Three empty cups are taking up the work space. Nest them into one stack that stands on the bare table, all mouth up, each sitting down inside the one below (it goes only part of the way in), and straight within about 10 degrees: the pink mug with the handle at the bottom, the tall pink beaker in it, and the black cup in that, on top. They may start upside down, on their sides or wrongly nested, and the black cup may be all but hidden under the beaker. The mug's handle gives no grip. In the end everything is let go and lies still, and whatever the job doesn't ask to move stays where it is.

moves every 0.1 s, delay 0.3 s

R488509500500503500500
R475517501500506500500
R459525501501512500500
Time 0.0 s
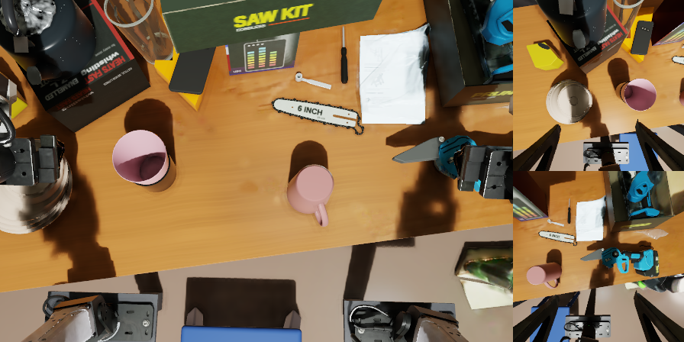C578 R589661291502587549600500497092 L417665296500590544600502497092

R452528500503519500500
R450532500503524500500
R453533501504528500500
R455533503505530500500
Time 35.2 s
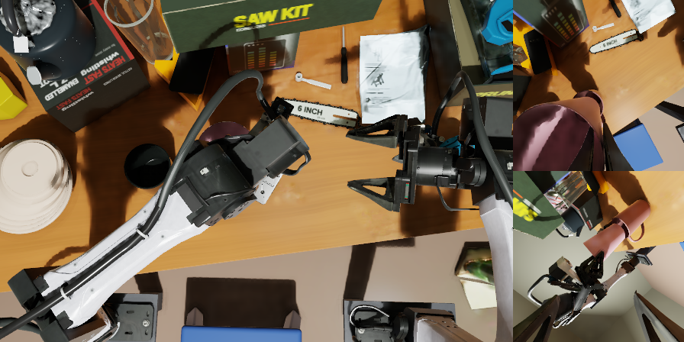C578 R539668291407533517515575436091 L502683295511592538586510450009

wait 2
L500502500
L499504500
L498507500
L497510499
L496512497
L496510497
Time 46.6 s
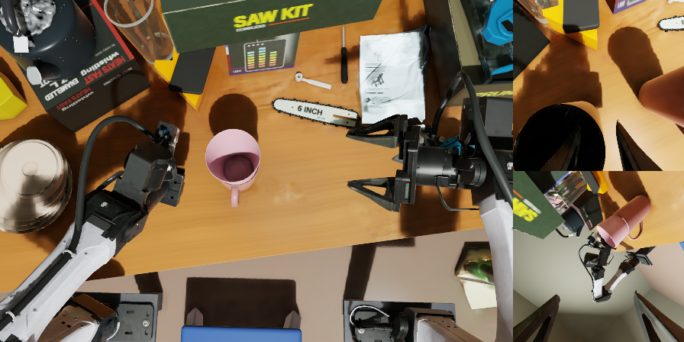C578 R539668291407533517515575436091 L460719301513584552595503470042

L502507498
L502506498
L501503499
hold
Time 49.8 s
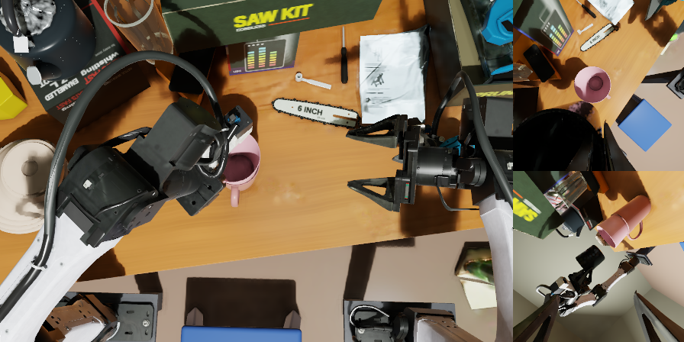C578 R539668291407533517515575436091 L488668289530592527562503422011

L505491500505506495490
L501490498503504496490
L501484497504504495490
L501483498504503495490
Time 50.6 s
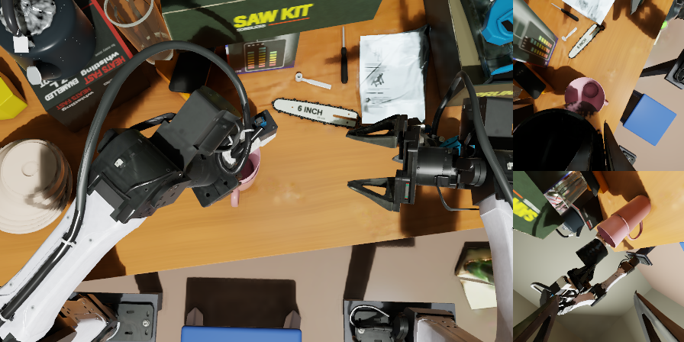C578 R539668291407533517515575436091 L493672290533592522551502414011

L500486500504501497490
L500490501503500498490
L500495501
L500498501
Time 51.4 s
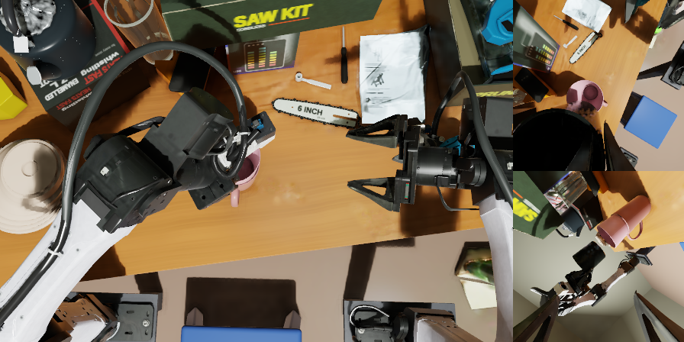C578 R539668291407533517515575436091 L493668289537590524548503413011

hold
L508506505500500499490
L514510509500501497490
L516515509498501498490
L514522505495501500490
L510525502494501502490
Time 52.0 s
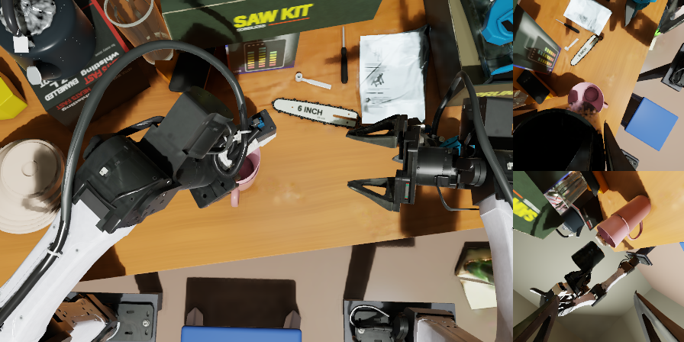C578 R539668291407533517515575436091 L494667290538589525548504413011

L509528501493501503490
L507530499493501503490
L508531500493501503490
L507531499493501503490
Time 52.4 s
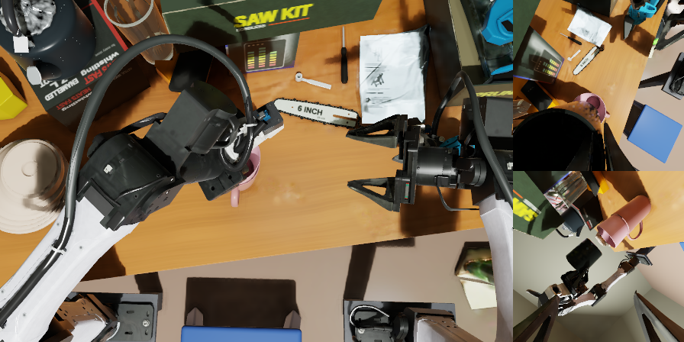C578 R539668291407533517515575436091 L498666293544585529548505412011

L507529499494501503490
L506529499494500503490
L505527498494500503490
L504524497494501503490
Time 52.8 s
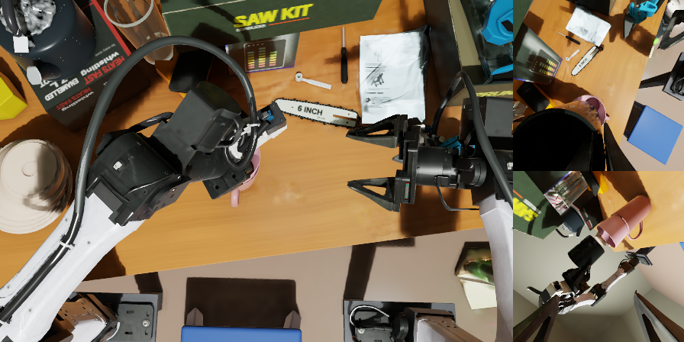C578 R539668291407533517515575436091 L500669294545585528548504412011

L503521496494501503490
L503520496494501503490
L503520496494501503490
L503520496494501504490
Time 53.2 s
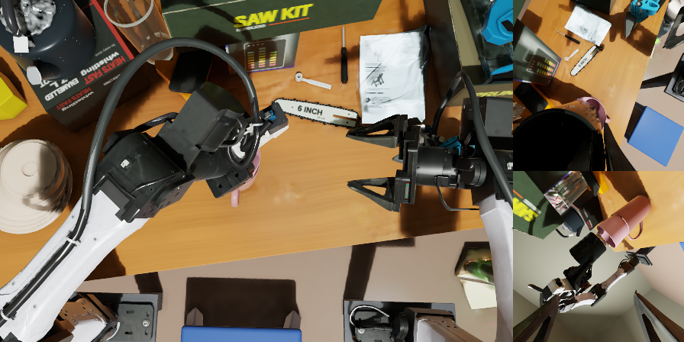C578 R539668291407533517515575436091 L500671295545585528548504412011

L503517497495500503490
L502513498496500502490
L501507498
hold
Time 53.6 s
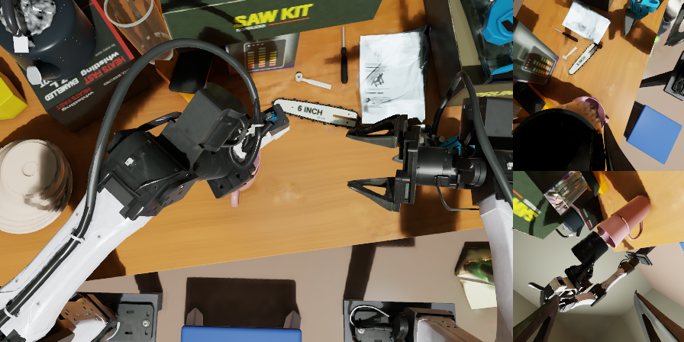C578 R539668291407533517515575436091 L501673294544586525547502412011

hold
hold
L500502500
L500505500
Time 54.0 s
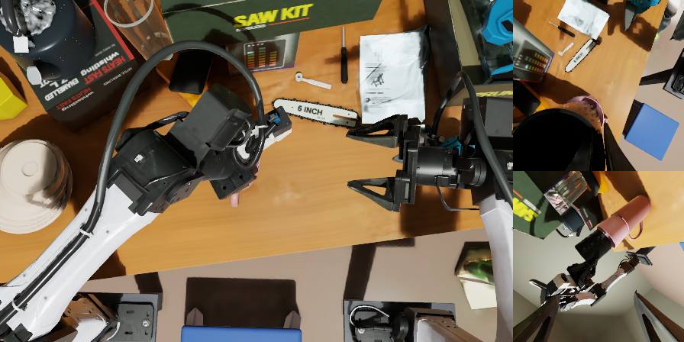C578 R539668291407533517515575436091 L501676294543588523547500412011

L500507499
L500506500
L500504500
L500502500
L499503499
L499502499
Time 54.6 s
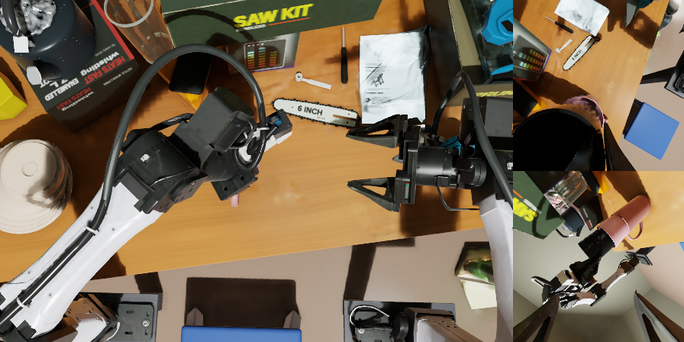C578 R539668291407533517515575436091 L501679294542588522547500412011

L498500499
L498498499
L497499498
L497499497
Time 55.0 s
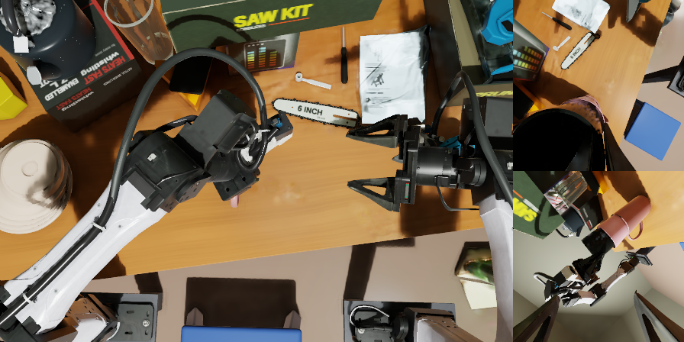C578 R539668291407533517515575436091 L502683294541589521547499412011

L497502498
L498505498
L500500500
hold
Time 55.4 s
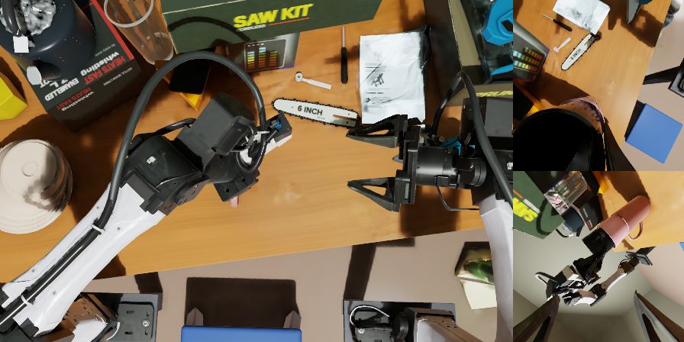C578 R539668291407533517515575436091 L502683294542588522547500412011

hold
hold
hold
L500501500
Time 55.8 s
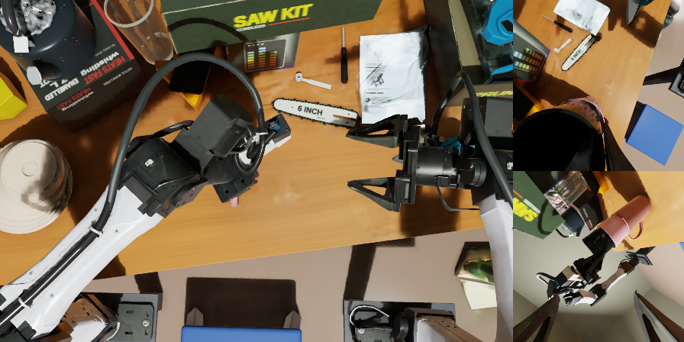C578 R539668291407533517515575436091 L501683294543587523547500412011

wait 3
L500508500
L500509500
L500512500
L499514499
L498516499
L497517498
L497518499
L498519499
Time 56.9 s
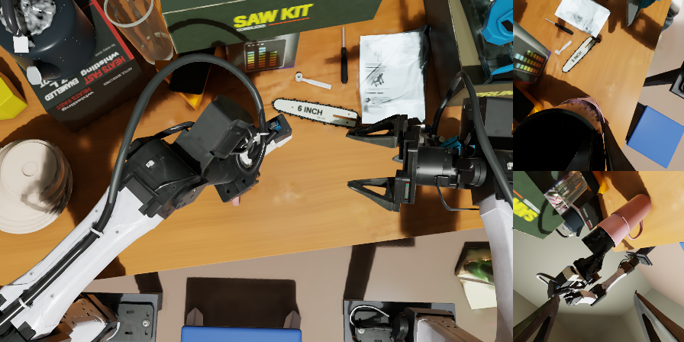C578 R539668291407533517515575436091 L502684294544587524547501412011

L498521499497500502490
L497522498497500502490
L497523498497500503490
L498524499497500503490
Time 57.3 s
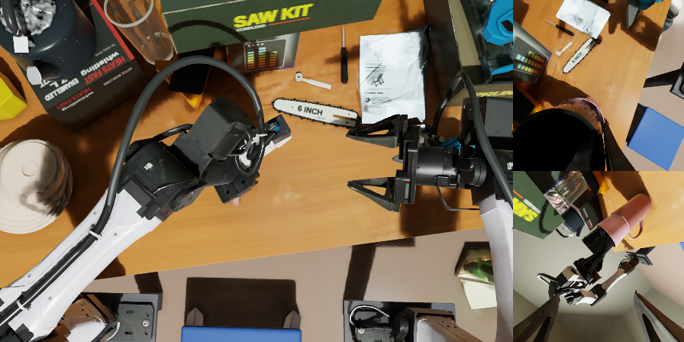C578 R539668291407533517515575436091 L502684294545586525548501412011

L498524499496500503490
L497526499496500503490
L497526498496500504490
L497527498496501504490
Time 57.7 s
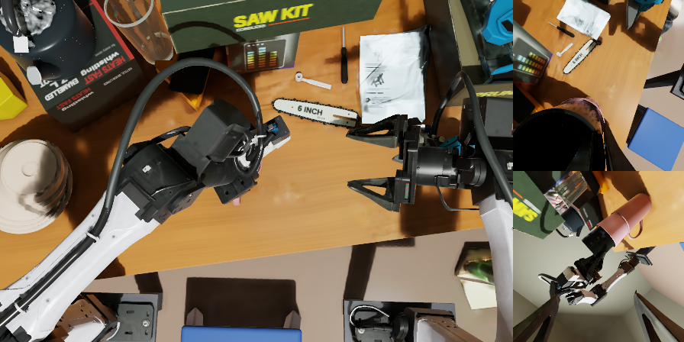C578 R539668291407533517515575436091 L502684294545585526548502412011

L497527498495501504490
L497528498495500504490
L497529498495500504490
L497530498495500504490
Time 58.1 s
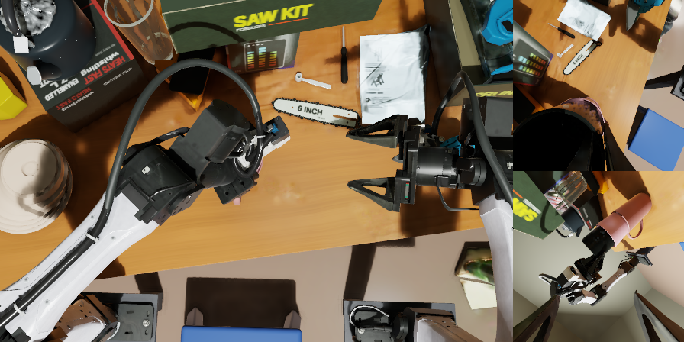C578 R539668291407533517515575436091 L502684294546585527548502412011

L500500500500500500490
hold
hold
hold
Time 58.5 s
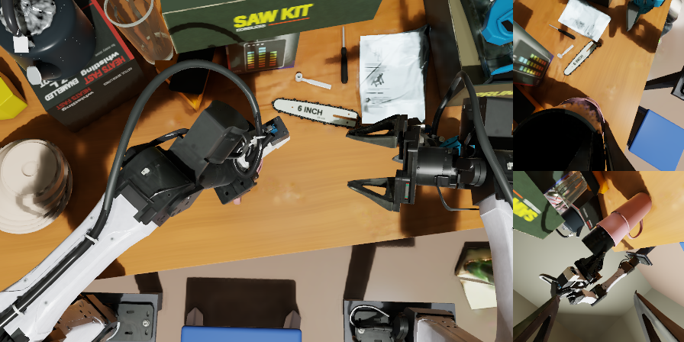C578 R539668291407533517515575436091 L502684294547584527548502412011

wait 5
L500503500
L500503500
L500503500
L500504500
L500516500
L500519500
L498522498
L497524497497500503490
L497526497497500503490
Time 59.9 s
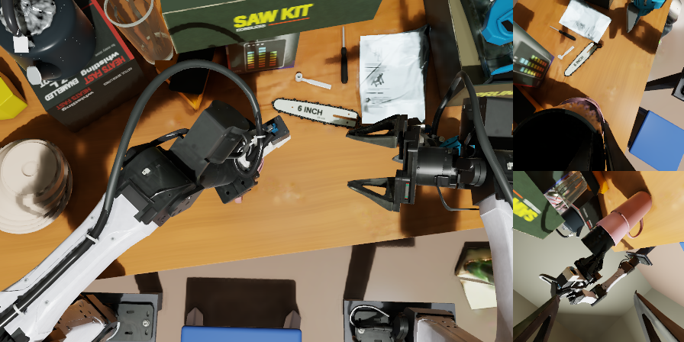C578 R539668291407533517515575436091 L503684295548583529548503412011

L497528497496500504490
L497530497496500504490
L497531497495500505490
L496532496495500505490
